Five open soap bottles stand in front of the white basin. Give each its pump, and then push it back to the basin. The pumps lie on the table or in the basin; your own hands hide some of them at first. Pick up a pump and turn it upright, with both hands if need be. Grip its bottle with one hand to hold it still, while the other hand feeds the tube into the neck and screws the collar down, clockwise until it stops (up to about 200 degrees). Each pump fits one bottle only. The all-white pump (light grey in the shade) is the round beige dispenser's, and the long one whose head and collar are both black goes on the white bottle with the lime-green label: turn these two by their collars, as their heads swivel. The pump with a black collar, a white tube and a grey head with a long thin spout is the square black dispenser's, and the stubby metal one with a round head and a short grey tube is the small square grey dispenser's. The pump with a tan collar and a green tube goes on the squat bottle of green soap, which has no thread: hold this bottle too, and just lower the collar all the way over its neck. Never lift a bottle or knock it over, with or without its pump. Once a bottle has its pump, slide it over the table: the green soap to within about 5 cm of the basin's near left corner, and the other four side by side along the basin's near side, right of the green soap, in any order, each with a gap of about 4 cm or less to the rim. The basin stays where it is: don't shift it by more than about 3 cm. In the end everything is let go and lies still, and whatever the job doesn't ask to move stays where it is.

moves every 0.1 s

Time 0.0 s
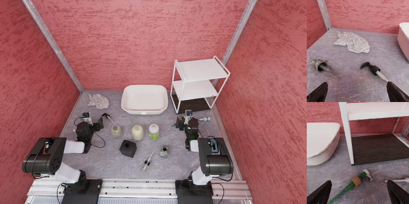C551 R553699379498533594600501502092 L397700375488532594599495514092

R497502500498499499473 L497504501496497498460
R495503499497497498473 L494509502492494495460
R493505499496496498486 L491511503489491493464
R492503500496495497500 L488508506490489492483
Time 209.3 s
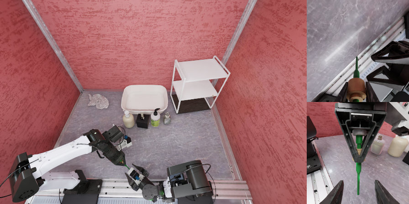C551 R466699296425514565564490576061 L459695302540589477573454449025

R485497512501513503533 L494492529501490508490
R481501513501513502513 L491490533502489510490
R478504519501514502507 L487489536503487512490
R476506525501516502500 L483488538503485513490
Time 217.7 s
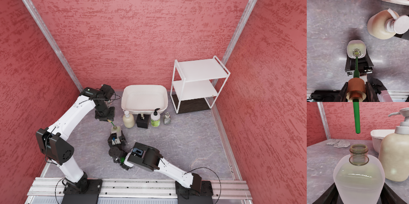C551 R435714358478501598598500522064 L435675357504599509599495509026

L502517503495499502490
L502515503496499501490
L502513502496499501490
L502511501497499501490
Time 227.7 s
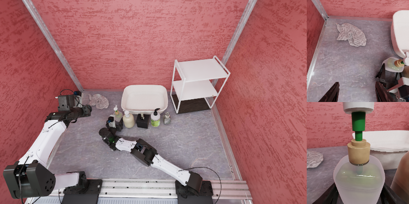C551 R433714389520501598598500480064 L396668373496569572600500506056

L500503500
L500503500
L500504499
L500503499
L500502499
L500502499
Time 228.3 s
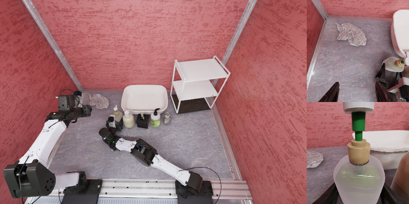C551 R433714389520501598598500480064 L396668373496569572600500506056

hold
hold
hold
R500500499500500500516
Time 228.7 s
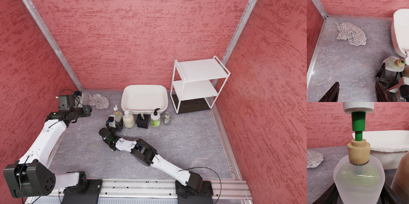C551 R433714389520501598598500480064 L396668373496570572600500506056

R500500500500500500516
R500500500500500500515
hold
R500499494
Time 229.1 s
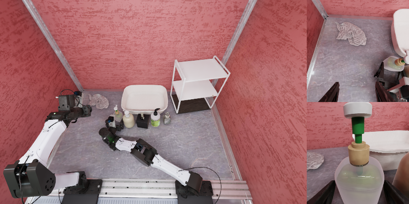C551 R433713389520500598598502480079 L396668373496570572600500506056

R500496489
R499490481
R497477476500501500500
R493466468500501499500
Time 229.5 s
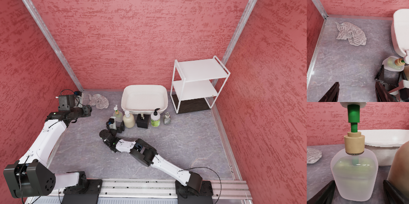C551 R434715385520501598598498480079 L396668373496570572600500506056

R490460463500501499500
R489443468501500499491
R490428475501499499491
R495418487501499499495
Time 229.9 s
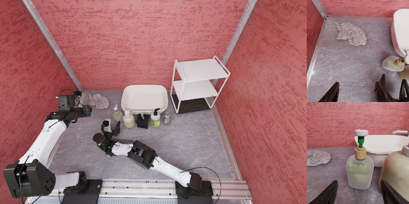C551 R430703376519500598598497481071 L396668373496570572600500506056

R499415494501498498500
R511423504499498496500
R522434513497498494500
R530450520495498493500
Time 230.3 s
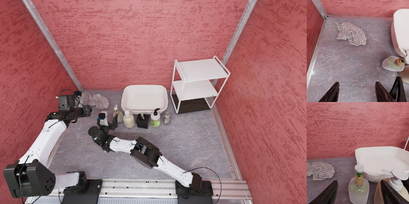C551 R432682377517500598598497483071 L396668373496570572600500506056

R536461525493498495500
R534471522493498496500
R534477517492496497500
R534481513491495498500
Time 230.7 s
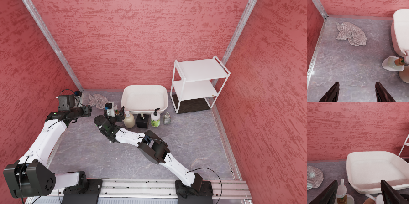C551 R442674384519505598598492482071 L396668373496570572600500506056

R535482512490495499500
R538479511489496501500
R542480510488496502500
R542483507488496501500
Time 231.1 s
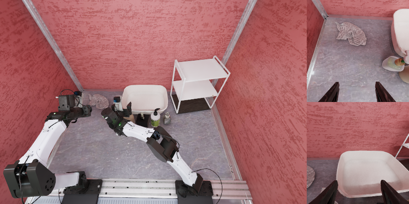C551 R455670390516515598598489485071 L396668373496570572600500506056

R544486505487496502500
R544489503487496502500
R543491500487496502500
R544491498487496502500
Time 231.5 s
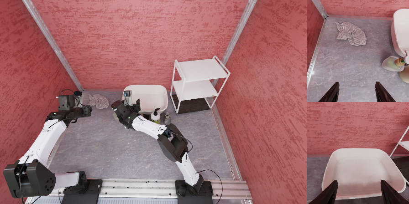C551 R469667393514526595599489488071 L396668373496570572600500506056

R545491496487496502500
R544492495488496502500
R545492494488496503500
R545493492488496503500
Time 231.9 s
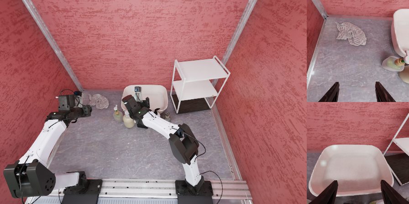C551 R483664394512537592599490491071 L396668373496570572600500506056

R543495491488496503500
R544496489489496503500
R544497487489496503500
R543498486490496502500
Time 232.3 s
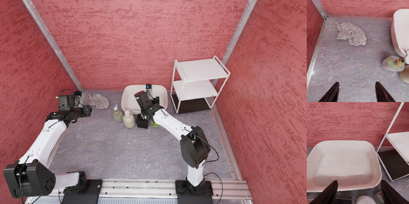C551 R497663394510546588599492492071 L396668373496570572600500506056

R543498485490496502500
R543499484491496502500
R541500483491496501500
R541501482491496501500
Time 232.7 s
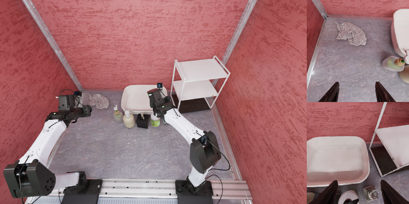C551 R510663392509552585600494493071 L396668373496570572600500506056

R540501481491496501500
R539502480492496501500
R540503479492496501500
R540504478493496501500
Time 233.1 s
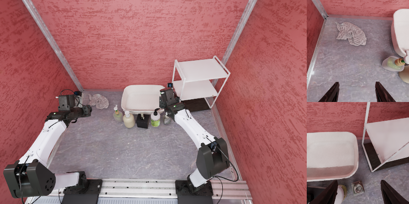C551 R526663389508559580600496493071 L396668373496570572600500506056

R538504478493496501500
R537505476493496501500
R536506476493496502500
R535507475494496502500
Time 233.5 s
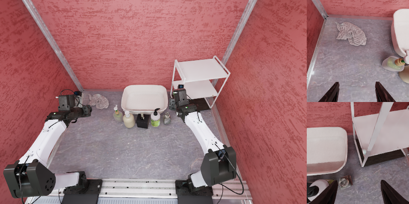C551 R540664385508563577600497492071 L396668373496570572600500506056

R535508474494496501500
R534508474494496501500
R531507475495495501500
R518506480496495501500
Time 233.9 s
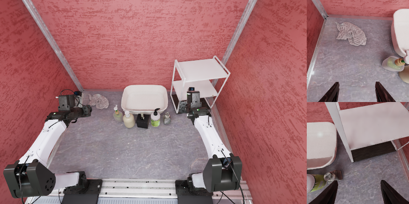C551 R554666380509567574600498490071 L396668373496570572600500506056

R513506481497496501500
R511505482497497501500
R513505482497498501500
R515503483
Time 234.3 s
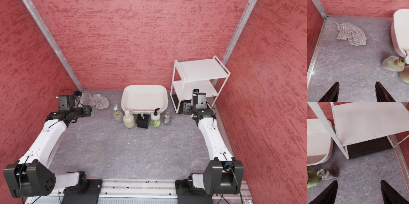C551 R558667378508568573600498491071 L396668373496570572600500506056

R510503485499499501500
R506503485
R505503486499499501500
R505501487
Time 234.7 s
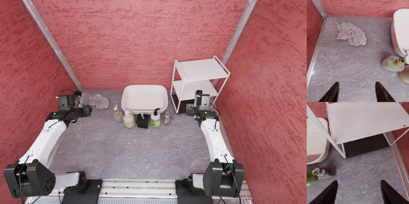C551 R562668376509569572599499489071 L396668373496570572600500506056

R506502488
R505502488498499501500
R502502488
R499502489
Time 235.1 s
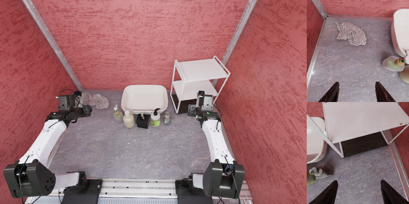C551 R565668375509569572599499488071 L396668373496570572600500506056

R498500490
R498500491
R498500491
R498499491
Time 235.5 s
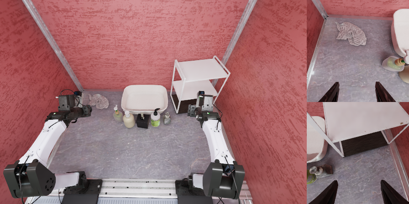C551 R565668374509569571599499489071 L396668373496570572600500506056

R498500492
R499501495
R499503497
R500503499
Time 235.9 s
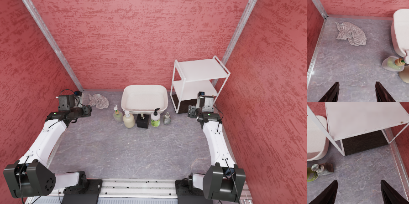C551 R564668372508569572599499490071 L396668373496570572600500506056

R500502500
hold
hold
hold
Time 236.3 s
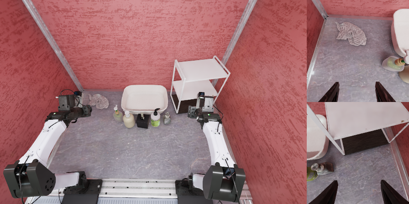C551 R564668372508570571599499490071 L396668373496570572600500506056

hold
hold
hold
hold
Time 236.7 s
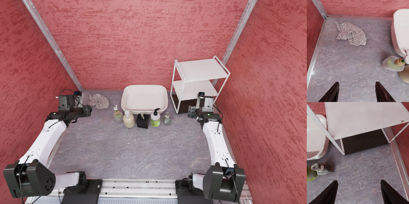C551 R564668372508570571599499490071 L396668373496570572600500506056

hold
hold
hold
hold
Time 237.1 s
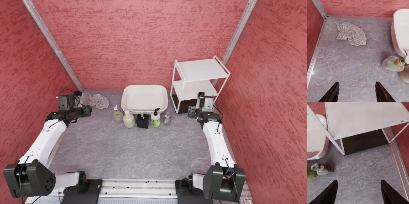C551 R564668372508570571599499490071 L396668373496570572600500506056

done
